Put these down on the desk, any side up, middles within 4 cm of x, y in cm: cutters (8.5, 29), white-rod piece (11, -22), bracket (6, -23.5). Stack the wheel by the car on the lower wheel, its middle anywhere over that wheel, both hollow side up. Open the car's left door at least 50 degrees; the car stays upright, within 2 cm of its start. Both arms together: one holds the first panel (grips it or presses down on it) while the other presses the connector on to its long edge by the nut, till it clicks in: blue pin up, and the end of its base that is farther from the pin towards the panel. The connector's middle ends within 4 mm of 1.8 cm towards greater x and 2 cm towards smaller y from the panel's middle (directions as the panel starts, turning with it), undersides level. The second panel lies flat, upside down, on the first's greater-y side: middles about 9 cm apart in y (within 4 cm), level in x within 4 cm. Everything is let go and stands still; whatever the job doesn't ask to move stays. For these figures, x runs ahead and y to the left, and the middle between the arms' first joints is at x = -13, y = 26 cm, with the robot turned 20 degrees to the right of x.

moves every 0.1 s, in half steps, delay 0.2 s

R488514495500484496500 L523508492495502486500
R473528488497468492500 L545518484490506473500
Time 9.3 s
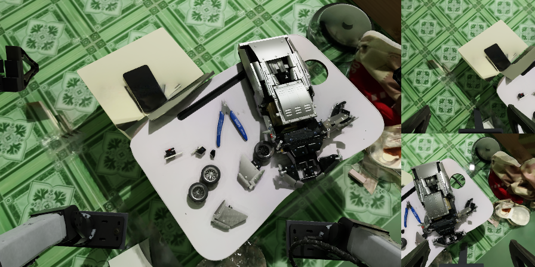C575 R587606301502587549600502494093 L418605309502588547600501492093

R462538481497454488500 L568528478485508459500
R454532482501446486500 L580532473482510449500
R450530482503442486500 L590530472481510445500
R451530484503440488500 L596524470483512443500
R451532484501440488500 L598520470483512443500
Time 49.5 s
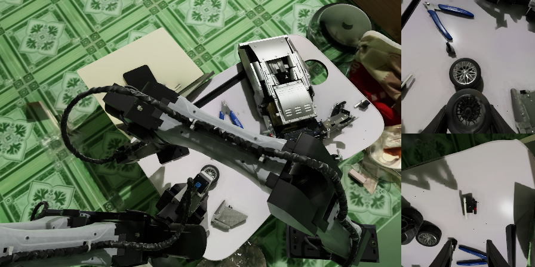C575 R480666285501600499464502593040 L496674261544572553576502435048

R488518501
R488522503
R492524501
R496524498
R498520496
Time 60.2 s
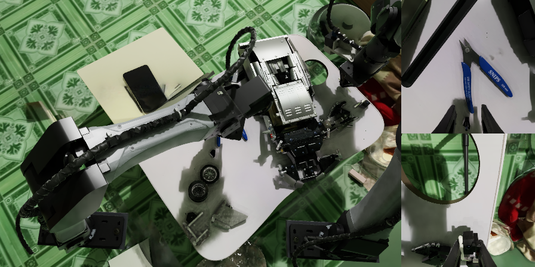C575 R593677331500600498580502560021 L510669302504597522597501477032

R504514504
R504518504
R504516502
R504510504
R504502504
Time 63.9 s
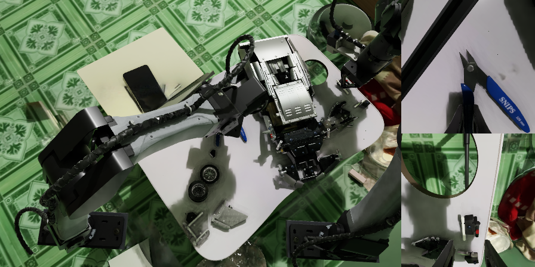C575 R594674331499600497579502561036 L511680306505597523597501476013

R498494498 L500500498498500500488
R498504498
R498506498
R498506500
R500506500
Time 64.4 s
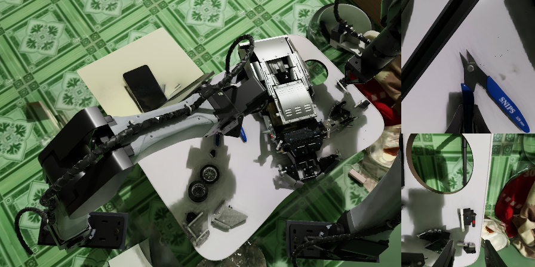C575 R594670331499600499579501561036 L511680306505597523597501476013

R500506500
R500506500
R500506500
R500506500
R498506500
R498504502
R498506500
R500506500
R500504500
R498504500
R498504500
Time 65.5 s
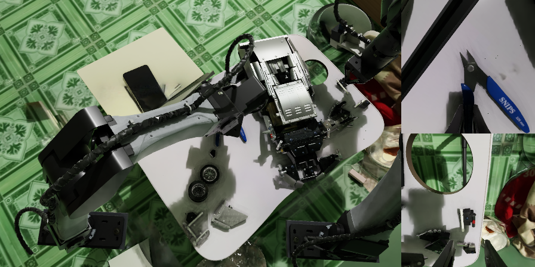C575 R594670332500600499579501561036 L511680306505597522597501476013

R500478498500496498500 L500474500
R498452498500494498500 L500450502
R491420491500478494500 L490418497
R487394483501462488500 L482390496506500496490
R473400462501456486500 L456398482508500495490
R466406449501454484500 L442410473509500493490
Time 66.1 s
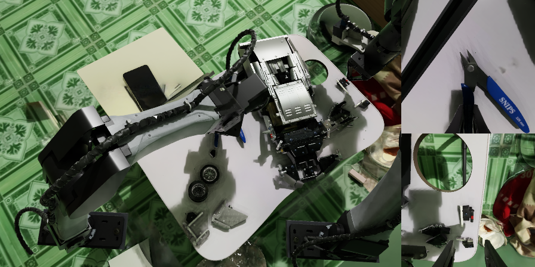C575 R594666332500600500577500564036 L509677305502598519597503476013

R467420445501460486500 L431436468509498493490
R467448437499462486500 L423466462506498496490
R464470435497464484500 L425478464506498496490
R462478433499462484500 L429480466507500493490
R477478460503472488500 L460476483511500491490
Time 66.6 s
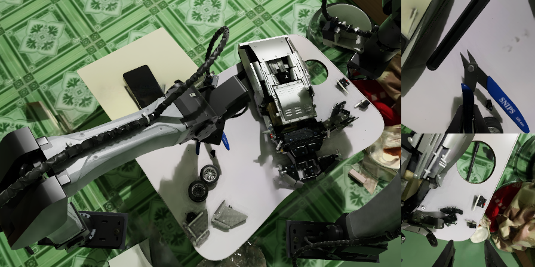C575 R585652323506600501557496582036 L494667295501598517597504476013

R479478466505474488500 L465480487513500489490
R477482466507472487500 L458488483513500489490
R468488450505468486500 L437496471511500491490
R473484462505474488500 L454490482511500491490
R469482462509470487500 L469506493513500489490
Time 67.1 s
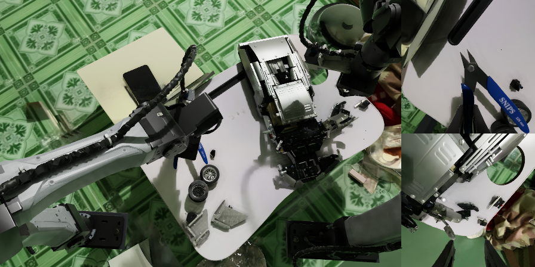C575 R577652314510599501540495592036 L481667287500599517597504476013

R466488455509468485500 L478528496513500489490
R468490450507468485500 L478536496511500491490
R460486449507464485485 L491532507511500489490
R462488451509464485485 L510524519515500485490
R468492452507468485492 L516518523515500485490
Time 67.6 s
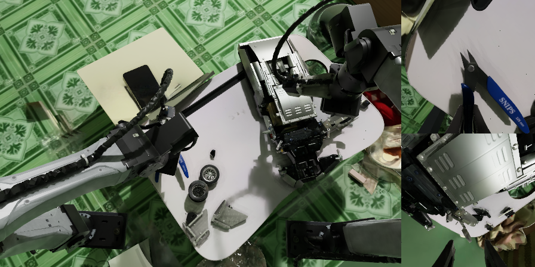C575 R568651305514599506520491598030 L473675282499599516597505476013

R464492449507466485500 L518516521513500487490
R462492449507466483500 L518516519511500489490
R468494452507470485500 L513514517511500491490
R466494451507468485500 L509510515509500493490
R467494447507468483500 L509504515509500493490
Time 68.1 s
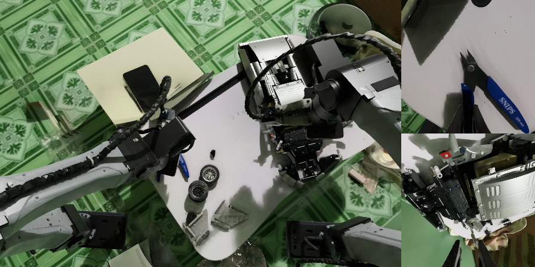C575 R557651294518598512494489599022 L473679283502598518597502476013

R472494452507472485500 L507504513507500493490
R469494446505472486500 L505504510508500495490
R469496442505474484500 L503504508508498495490
R476496448505476486500 L501504508506498496490
R473496444507474485500 L500502506506498498515
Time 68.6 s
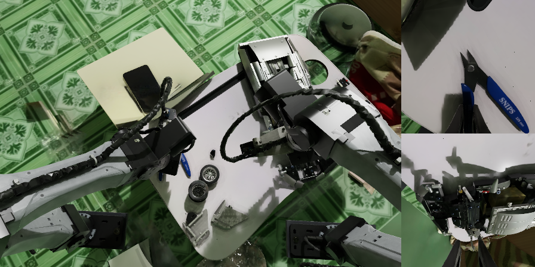C575 R547652284520596518470488595022 L475680284504598520597501476013

R473496444507474485500 L500502506506498498515
R478496450507478485500 L500502504504500498513
R476502448507476485500 L502498506
R476506448507474483500 L505494508
R480508455507476483500 L502494506
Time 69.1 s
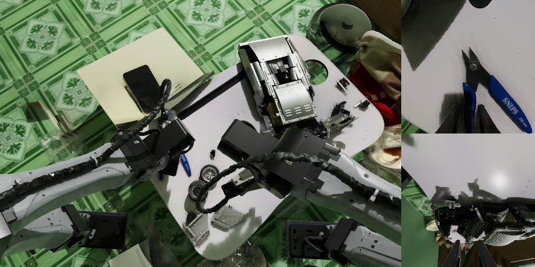C575 R537652273520595524450489586022 L474681284504598521597501476027

R476516454507474483500 L498470498
R474518454509474483500 L495446490500502500500
R479518460509476483500 L495440488
R474522458509474485500 L517436493494510504500
R469524460509472487500 L536440495487518509500
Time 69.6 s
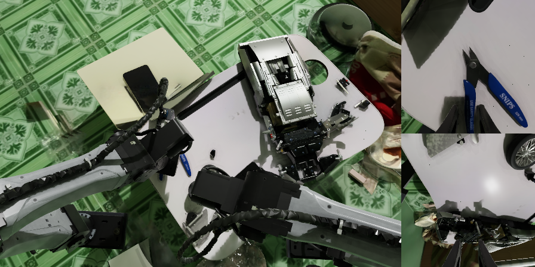C575 R528655262521593529432493573022 L474677284506597522597500476027

R471522466509474489500 L538452493485520509500
R467524467509474491500 L551472492481524510500
R465524469509474493500 L557490487475528514500
R463524469509472493500 L570496492475528514500
R461524469509474493500 L576494494477528510495
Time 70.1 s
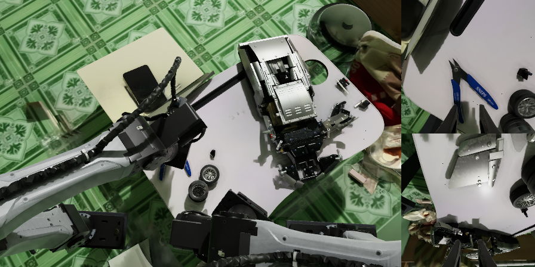C575 R521662252523591535417499556022 L483668286504599516594501467027

R462518475510478497500 L565494491479526508495
R462512479508482499500 L555496485481524508500
R467506485508484499500 L545500484481522508500
R475500494508488501500 L529500482485516507500
R484496497508492501500 L525500484486514505500
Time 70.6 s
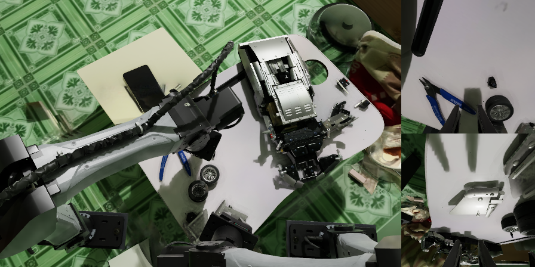C575 R515668244521590538410502544022 L497668288502600506589501454023

R490494501508496501500 L521500484486512505500
R490494503508496499500 L525498486488512505500
R490494503506498500500 L523500488488510505500
R490494503506498501500 L521500486490510505500
R492494503506498501500 L519500486490510505500
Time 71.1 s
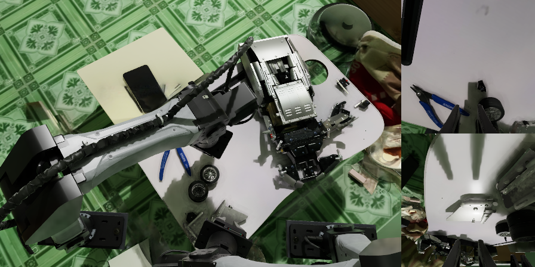C575 R513669243520590539409502542022 L501668289501600503587501450023

R492494501506498501500 L519500486490510503500
R494494502506498500500 L517500485490508503500
R494494502506500500500 L511500485492506503500
R496492504506500501500 L507498483492506503500
R496492504506500501500 L505498484492504503500
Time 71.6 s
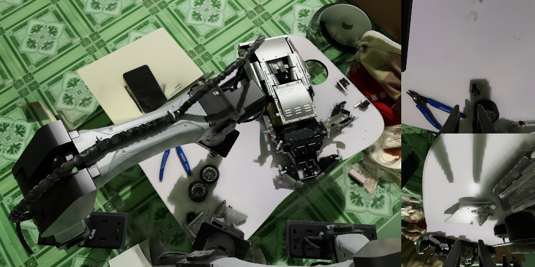C575 R512670242520590539409502541022 L505669289500600500585501448023

R498492504506500501500 L505498486494504502500
R499490506506498501500 L507498485494504502500
R499492506506498500500 L505500488494504500500
R499492506 L501500492
R500494504 L498500496
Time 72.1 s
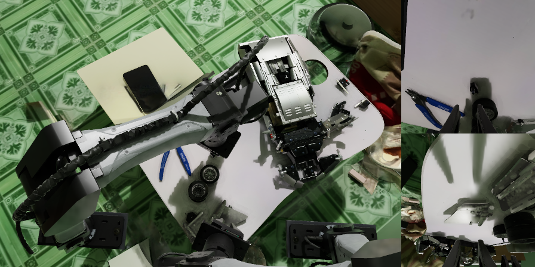C575 R511670242520589541409501541022 L505668288499600499584500446023

R504496502
R506498501
R506500501
R504500500
hold
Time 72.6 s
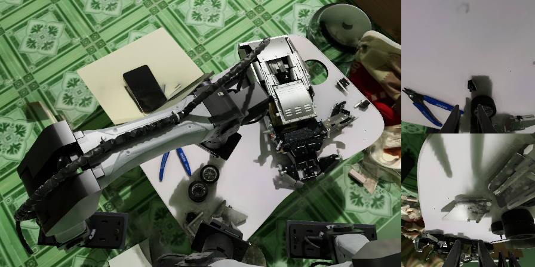C575 R511669243519589542409501541022 L505668287498600497584500445023

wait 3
L502516500
L504530498
L504540498
L498536496
L498532494
L498528496
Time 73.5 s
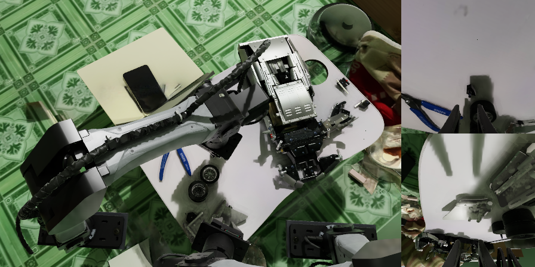C575 R511669243520588542409501541022 L506672287499600497584500445023

L498528496
L496530494
L496530494
L496530494
L496528494
